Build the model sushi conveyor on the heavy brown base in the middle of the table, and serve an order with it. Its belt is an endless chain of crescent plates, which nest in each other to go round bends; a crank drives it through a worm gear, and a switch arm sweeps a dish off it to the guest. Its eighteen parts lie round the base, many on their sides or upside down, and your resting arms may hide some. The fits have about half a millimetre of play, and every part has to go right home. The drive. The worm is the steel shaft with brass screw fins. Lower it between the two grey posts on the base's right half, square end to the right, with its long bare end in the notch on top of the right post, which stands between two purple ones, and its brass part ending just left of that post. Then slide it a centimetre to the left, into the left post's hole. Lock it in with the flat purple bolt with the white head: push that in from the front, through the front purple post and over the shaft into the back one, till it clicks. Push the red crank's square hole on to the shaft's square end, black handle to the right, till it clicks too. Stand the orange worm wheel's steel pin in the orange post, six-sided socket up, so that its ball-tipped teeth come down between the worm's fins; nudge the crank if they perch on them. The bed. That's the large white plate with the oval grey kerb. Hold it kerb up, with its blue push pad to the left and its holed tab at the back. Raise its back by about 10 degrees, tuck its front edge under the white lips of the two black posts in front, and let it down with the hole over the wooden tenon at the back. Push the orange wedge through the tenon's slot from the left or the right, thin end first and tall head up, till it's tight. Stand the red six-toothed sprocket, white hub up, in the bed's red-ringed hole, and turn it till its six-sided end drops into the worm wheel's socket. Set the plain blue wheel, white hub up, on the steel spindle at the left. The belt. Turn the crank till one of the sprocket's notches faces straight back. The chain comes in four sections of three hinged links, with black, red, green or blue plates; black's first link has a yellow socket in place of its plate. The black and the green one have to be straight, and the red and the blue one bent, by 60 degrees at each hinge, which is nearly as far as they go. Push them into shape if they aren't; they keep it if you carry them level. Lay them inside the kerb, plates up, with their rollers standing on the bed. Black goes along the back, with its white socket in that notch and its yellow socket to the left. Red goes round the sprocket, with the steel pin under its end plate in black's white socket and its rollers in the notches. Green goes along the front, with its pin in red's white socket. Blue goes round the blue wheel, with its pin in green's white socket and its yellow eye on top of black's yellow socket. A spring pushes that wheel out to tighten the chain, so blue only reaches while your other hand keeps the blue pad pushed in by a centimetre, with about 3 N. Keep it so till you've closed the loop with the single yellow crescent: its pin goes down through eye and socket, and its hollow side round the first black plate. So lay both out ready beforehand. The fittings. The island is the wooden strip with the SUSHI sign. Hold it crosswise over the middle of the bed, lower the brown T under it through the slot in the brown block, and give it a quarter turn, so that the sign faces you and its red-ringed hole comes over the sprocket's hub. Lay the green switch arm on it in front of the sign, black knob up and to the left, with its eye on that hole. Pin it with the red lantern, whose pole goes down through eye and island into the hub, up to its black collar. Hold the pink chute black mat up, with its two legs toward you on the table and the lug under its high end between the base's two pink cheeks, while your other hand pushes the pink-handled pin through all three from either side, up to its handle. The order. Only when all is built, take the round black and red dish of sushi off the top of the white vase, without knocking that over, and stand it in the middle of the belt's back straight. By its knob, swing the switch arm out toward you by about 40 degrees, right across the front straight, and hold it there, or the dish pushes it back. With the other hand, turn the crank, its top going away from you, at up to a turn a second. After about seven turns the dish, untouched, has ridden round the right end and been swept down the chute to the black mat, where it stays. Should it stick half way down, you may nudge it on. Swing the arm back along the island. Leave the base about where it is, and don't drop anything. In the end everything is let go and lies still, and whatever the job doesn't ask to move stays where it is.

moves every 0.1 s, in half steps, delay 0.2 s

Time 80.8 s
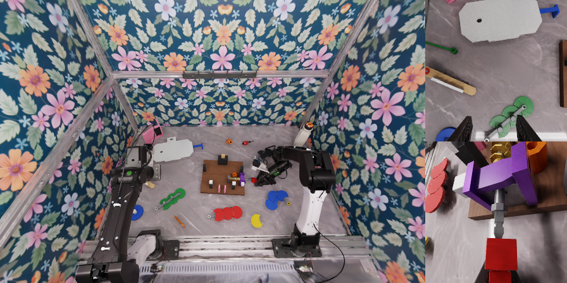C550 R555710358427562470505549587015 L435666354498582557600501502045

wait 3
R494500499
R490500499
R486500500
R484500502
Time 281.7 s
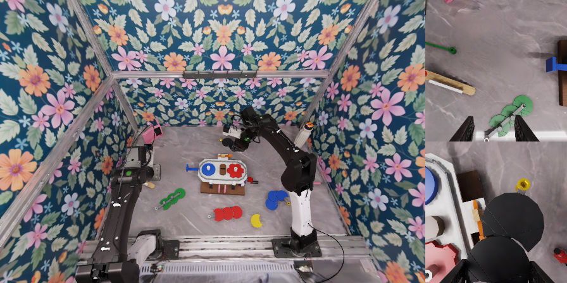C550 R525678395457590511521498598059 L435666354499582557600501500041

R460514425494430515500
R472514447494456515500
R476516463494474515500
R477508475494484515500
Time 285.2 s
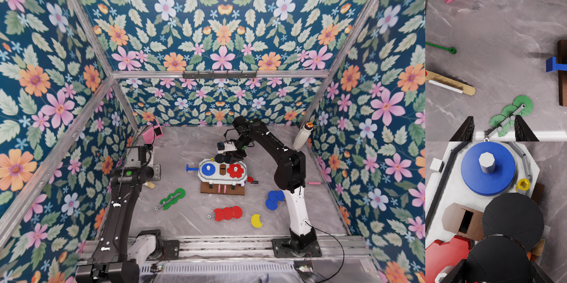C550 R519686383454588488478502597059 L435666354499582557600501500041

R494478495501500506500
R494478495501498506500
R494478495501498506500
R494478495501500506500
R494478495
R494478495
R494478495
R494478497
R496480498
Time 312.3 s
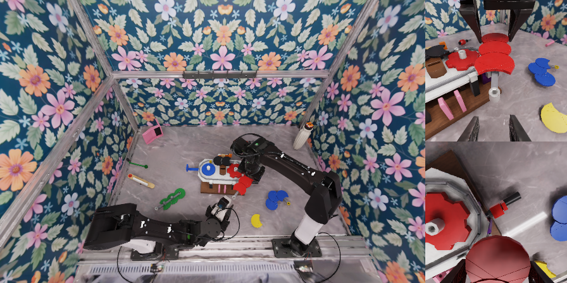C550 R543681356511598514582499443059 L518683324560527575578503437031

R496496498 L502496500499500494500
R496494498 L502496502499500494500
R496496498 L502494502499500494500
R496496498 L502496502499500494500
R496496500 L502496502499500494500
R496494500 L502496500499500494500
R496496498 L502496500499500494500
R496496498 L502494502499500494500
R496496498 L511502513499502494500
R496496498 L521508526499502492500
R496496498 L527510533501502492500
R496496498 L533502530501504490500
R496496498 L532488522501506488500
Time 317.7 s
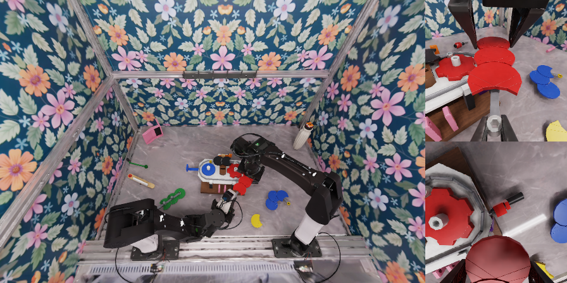C550 R542680356509598515588500453059 L524685331562525574577499436014

R453502521500424500500 L498504500
R448506518500422500500 L498506500
R444508518500420502500 L496508500
R442510512500420502500 L496510500
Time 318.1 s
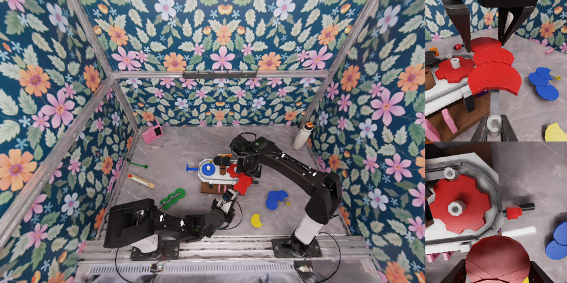C550 R538679358504598518599499485059 L524684331562524574577498436014

R441510510500418502500 L496510500
R441510506500418502500 L496510500
R439510503500418502500 L496510500
R440510497500418502500 L496510500
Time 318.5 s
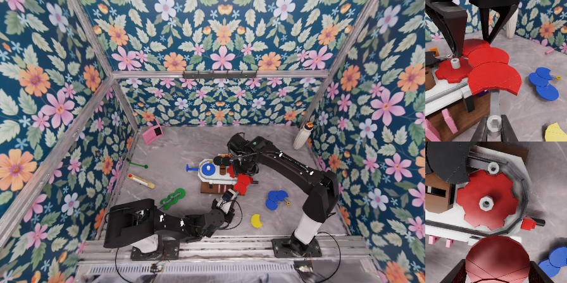C550 R533679359498598518598499521059 L524684331562524574577499436014

R438510495498418502500 L496510500
R441508492498418502500 L498508500
R443508488498418502500 L498508500
R448508482498418502500 L498508500
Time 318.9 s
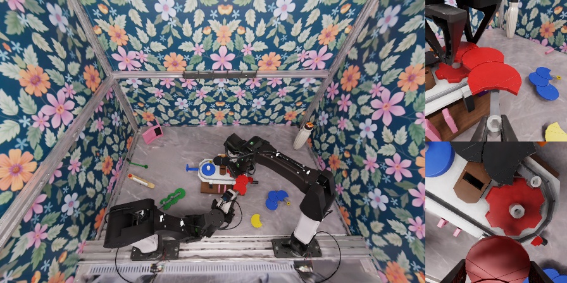C550 R527679358492598515583498555059 L524684331562524574577499436014

R450508480498418502500 L498508500
R452508477498418502500 L498508500
R453510473498418502500 L498508500
R457510471498420502500 L498508500
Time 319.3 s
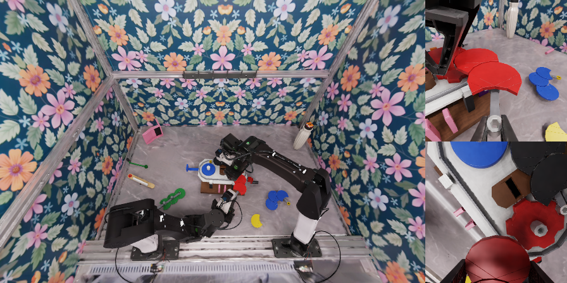C550 R522679356488599511558498582059 L524684331562524574577499436014

R459510471496424502500 L498508500
R465510474496436502500 L498508500
R470510477496448502500 L498506500
R478508481496466502500 L498506500
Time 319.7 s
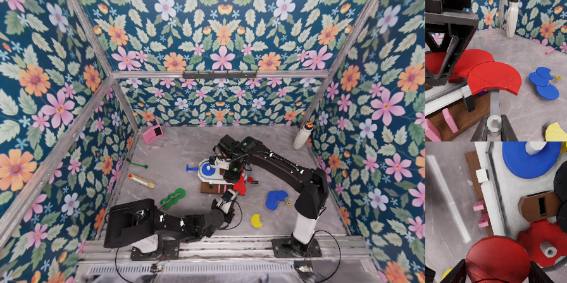C550 R518679353485599507527497596059 L524684331562524575577499436014

R481508488496478502500 L498506500
R485508490496486502500 L498506500
R487508493494490501500 L498506500
R487508493494490501500 L498506500
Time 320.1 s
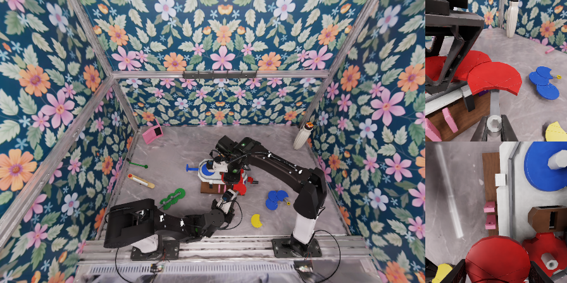C550 R517679351484599505516497599059 L524684331562524574577499436014

R487508495494492501500 L498504500
R489508495494492501500 L498506500
R489508495496494502500 L498504500
R489508495496494502500 L498504500
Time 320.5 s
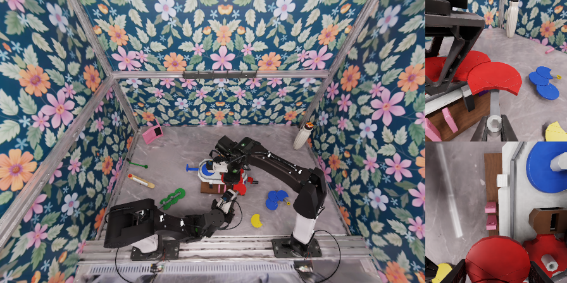C550 R517679351484599505514498599059 L524684331562524574577499436014

R489508495496494502500 L498506500
R489508495496494502500 L498506500
R489508495496494502500 L498506500
R489506495496494502500 L498504500
R489506495496496502500 L498506500
R490506497 L498504500
R492504497
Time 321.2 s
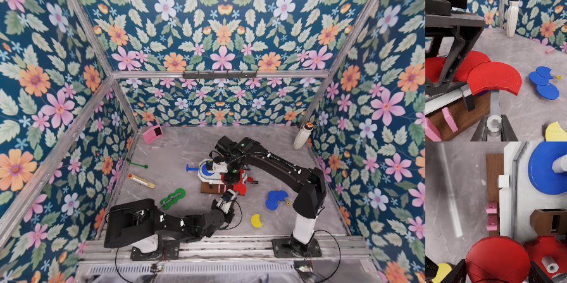C550 R516680351484599504513498599059 L524684331562524574577498436014

R492504495
R492504495
R492504495
R492504497
R492504497
R492504497
R492502497
R492502497
R494502495
R494502495
R494502495
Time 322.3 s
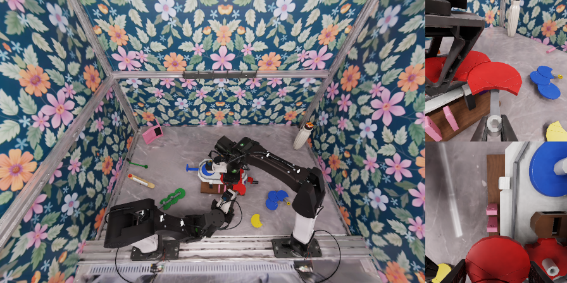C550 R516680351483599504512498599059 L524685331562525575577498437014

R494502495
R494502495
R494502495
R494502495
R496500496
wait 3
L502498500502502500518
L502498500502502500518
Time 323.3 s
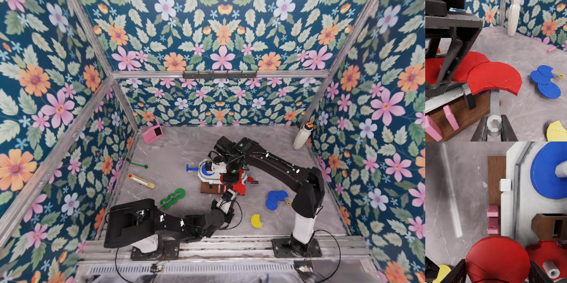C550 R515680351483599503512499599059 L524685331562525575577499437014

L502496500502502498510
R506504503 L504490500
R506504503 L506488501
R506504503 L506486501501500494500
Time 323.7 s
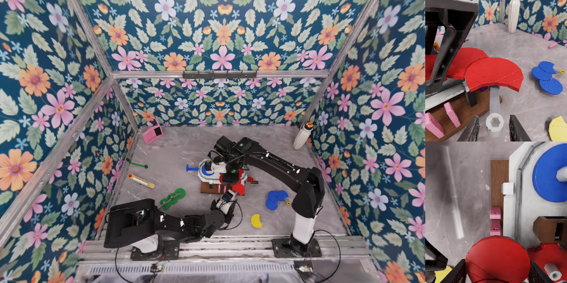C550 R514680350482598502511500599059 L523687331561527574577501436031

R506504503 L506486501501500494500
R506504505 L506486503501500492500
R506504503 L508482503501500490500
R506504505 L508480503501500490500
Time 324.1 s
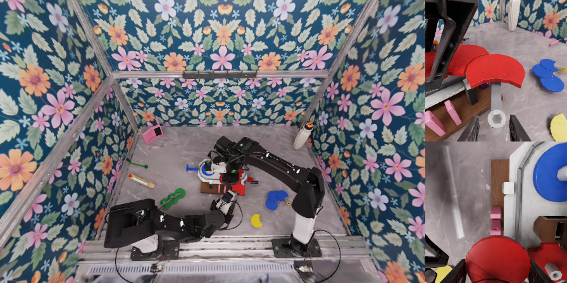C550 R514680350482598502511500599059 L523687331561528574577502436031

R506504503 L508480503501500490500
R506504505 L508480501501500490500
R506504503 L508480503501500490500
R506504503 L508480503501500490500
R506504505 L508480503501500490500
R506504503 L508480503501500490500
R506504505 L508480503501500490500
R506504503 L508480503503500490500
R506504503 L508480503503500490500
R506504503 L508482503503500492500
R506504505 L506486503501500494500
R506504505 L506488503
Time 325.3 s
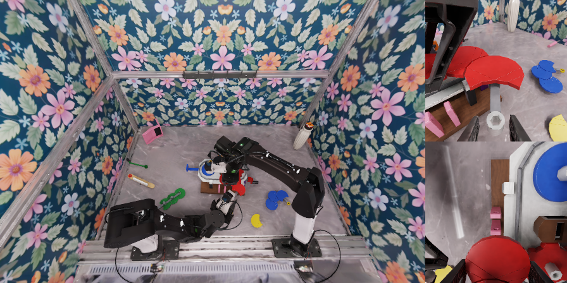C550 R514680350482598502511500599059 L523687331562527574577501436031

R506504505 L506488503
R506504503 L504486502501498494500
R506504503 L504488502
R506504503 L504488502
R506504503 L504488502
R506504503 L504488502
R506504503 L504486502
R506504503 L504488502
R504504502 L504488502
R504504500 L504488502
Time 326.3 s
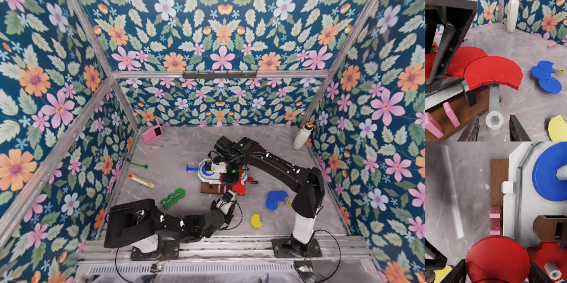C550 R515680350482598502512500599059 L523687331562527574577501436031

R502504500 L504488502
L504488502
L504488502
L504490502
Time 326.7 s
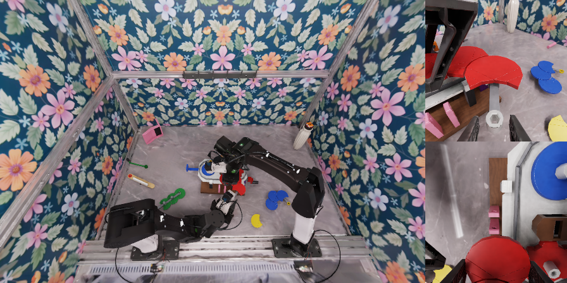C550 R515680351483598503512499599059 L523686331562527574577500436031

L502494502
hold
hold
hold
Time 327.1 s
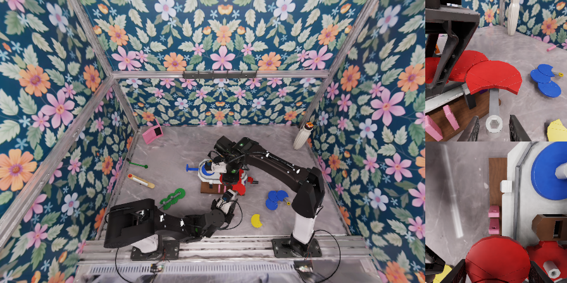C550 R515680351483598503512499599059 L524685331562526574577500436031

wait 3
R508488515500504500500 L491496489
R515476530500510500500 L482494478
R528460559500520500500 L469490468
R537446583500528502500 L458494457
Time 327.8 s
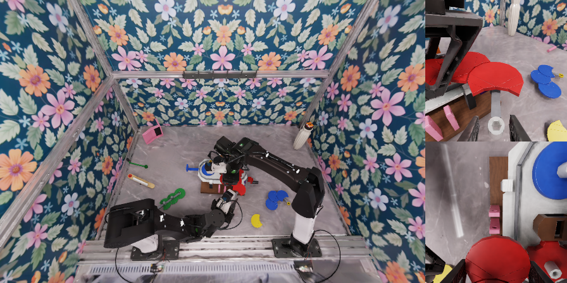C550 R516680351484599502513500599059 L524684331562524575578498437031

R549454600500534502500 L454506461499500508500
R559470603498538500500 L455516469499498512500
R559500591494536497500 L453524487496494516500
R552518580494532497500 L452526501494492517500
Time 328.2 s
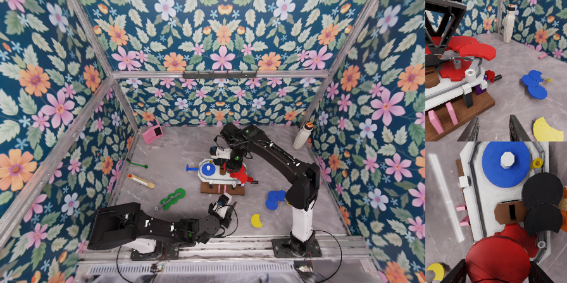C550 R522673369482598508530498595059 L520678324564521574576495436031

R536534554494524497500 L440524512490490517500
R520536538498516500500 L432526519486488519500
R504530521502508502500 L417526525481484522500
R499530512 L406530530477482526500
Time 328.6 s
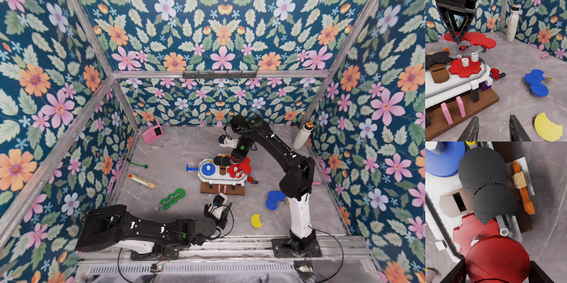C550 R530678380485599506545501589059 L514676325561523576579493439031

R497516510 L398528529473482527500
R497498510506502505500 L394522531469482527500
R495484511508500505500 L386522532465480528500
R497484508506500505500 L378526531463480530500
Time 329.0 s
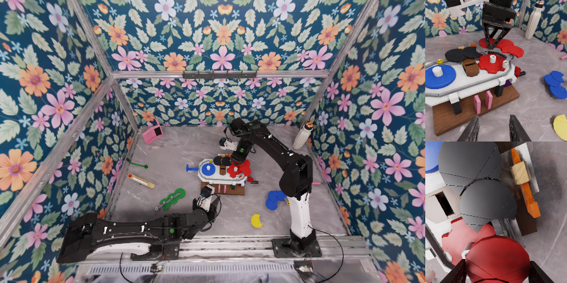C550 R530684380486599505546502589059 L500673332550532581586490451031

R499484506 L381534525460482532500
R499484506 L387536518458486532500
R499484506 L402534509459490528500
R500484504 L411528504461494524500
